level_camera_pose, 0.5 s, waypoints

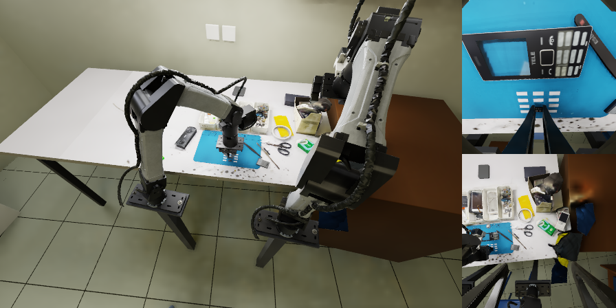R 283 343 452, 10 88 46, 98 1 -22, 93. L -3 633 481, 0 100 0, 99 0 -16, 14. Camera 654, 0 79 61, 100 0 0
R571586363510588546598501478093 L499658370500600500599500484014

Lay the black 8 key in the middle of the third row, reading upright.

L500656371503600502599497484029
